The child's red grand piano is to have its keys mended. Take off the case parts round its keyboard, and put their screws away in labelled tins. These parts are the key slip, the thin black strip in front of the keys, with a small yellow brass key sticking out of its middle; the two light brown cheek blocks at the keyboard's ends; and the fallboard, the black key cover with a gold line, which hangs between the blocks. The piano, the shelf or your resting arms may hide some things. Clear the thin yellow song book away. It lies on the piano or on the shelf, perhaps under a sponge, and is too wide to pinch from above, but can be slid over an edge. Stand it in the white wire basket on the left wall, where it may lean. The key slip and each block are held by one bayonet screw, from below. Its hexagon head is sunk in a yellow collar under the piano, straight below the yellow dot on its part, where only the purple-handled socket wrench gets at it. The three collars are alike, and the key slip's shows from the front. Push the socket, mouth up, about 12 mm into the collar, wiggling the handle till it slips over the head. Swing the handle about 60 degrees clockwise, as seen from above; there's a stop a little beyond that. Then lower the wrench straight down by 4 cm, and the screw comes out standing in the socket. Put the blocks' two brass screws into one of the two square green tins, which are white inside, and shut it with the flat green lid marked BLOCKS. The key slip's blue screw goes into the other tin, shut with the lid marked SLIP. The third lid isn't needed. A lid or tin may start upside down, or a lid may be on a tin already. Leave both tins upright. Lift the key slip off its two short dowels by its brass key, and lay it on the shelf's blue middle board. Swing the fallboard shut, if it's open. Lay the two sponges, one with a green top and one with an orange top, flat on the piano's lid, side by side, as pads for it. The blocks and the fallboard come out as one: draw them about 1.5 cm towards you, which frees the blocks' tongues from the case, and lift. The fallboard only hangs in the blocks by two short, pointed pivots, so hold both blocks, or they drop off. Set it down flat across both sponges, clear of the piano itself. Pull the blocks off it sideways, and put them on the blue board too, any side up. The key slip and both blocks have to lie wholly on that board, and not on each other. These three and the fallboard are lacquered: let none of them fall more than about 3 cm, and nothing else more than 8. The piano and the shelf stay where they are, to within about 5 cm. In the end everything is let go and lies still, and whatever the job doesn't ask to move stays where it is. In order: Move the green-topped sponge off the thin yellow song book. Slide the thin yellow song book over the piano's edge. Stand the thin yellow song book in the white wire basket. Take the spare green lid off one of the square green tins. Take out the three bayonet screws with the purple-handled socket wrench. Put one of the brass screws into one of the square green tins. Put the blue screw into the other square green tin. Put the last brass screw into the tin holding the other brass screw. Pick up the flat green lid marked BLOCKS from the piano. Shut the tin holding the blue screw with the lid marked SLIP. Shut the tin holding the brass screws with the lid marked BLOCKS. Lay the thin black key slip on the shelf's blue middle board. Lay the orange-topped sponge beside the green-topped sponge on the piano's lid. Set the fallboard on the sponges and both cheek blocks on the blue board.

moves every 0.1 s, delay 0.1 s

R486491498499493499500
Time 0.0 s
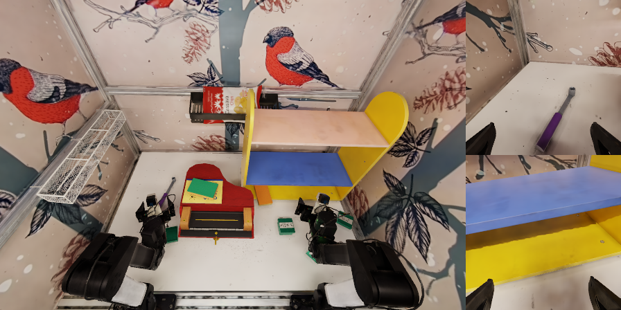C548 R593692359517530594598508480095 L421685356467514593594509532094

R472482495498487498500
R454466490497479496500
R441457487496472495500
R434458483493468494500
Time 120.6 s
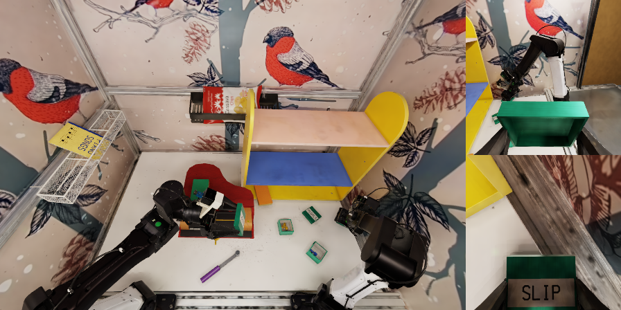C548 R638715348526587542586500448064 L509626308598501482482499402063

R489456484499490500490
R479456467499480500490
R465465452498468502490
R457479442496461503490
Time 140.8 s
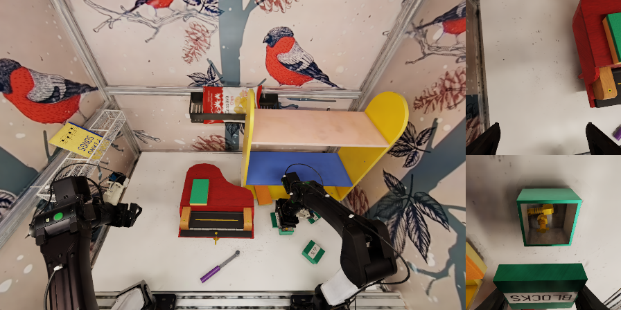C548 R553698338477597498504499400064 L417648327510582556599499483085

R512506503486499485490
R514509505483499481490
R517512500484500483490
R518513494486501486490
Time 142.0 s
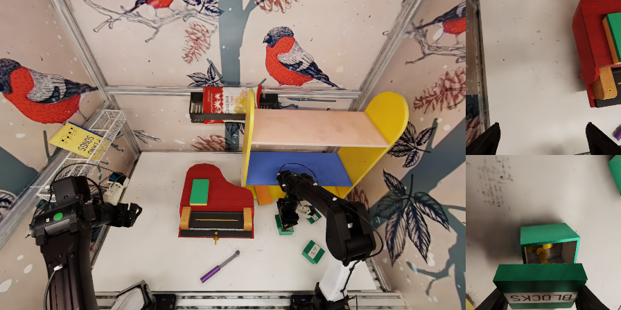C548 R560705340495598482502482402064 L417648327510582556599500483085

R503508496496500498490
R503508496496500498490
R503507496496500498490
R503504497497500498490
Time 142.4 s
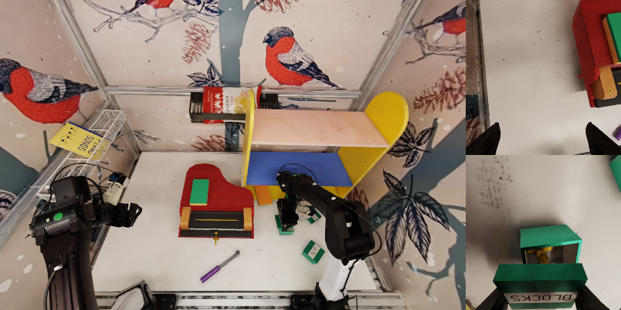C548 R560706340496598481501481402064 L417648327510582556599500483085

R502501498
R501499498
R501499498
hold
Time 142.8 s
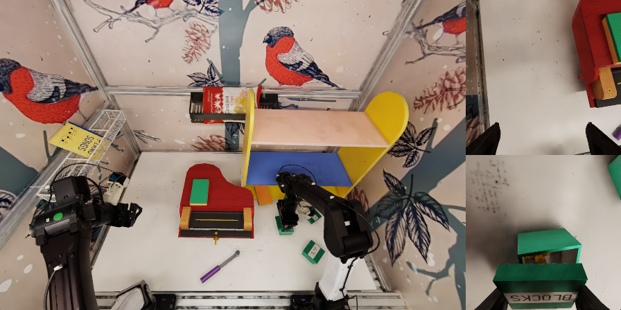C548 R561707339497598479501479402064 L417648327510582556598499483085

hold
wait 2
R502498499501500501490
R506497497502499501490
R506498494504500504490
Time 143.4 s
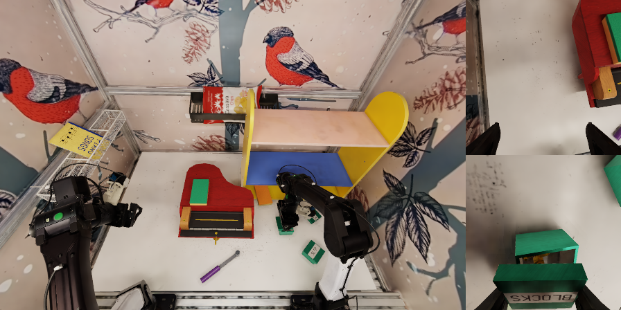C548 R562707338497598478501478402064 L417648327510582556598499483085

R504499493506500507490
R502499494509500510490
R501501495510499512490
R499502497512499514490
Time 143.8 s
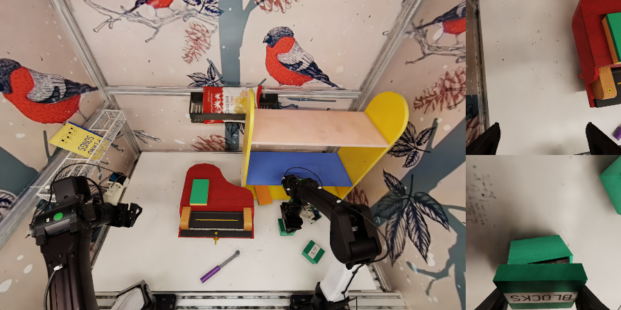C548 R564707336492598482501482402064 L417648327510582556598499483085

R499502498512498514490
R500501499512498513490
R500501500512498512490
R501499499510498509490
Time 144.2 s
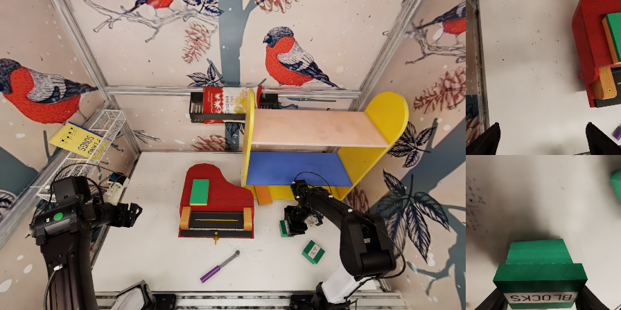C548 R565709334480598492501492400064 L417648327510582556598499483085

R503498498508498506490
R506499497506498502490
R510500495505498500490
R508500496504499499490
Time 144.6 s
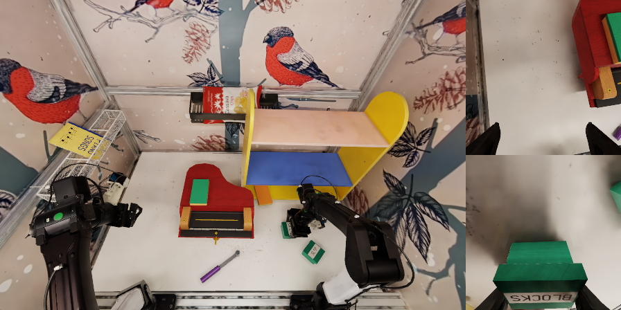C548 R567709333475597496502496400064 L417648327510582556598499483085

R505500498503499499490
R502500500
hold
hold
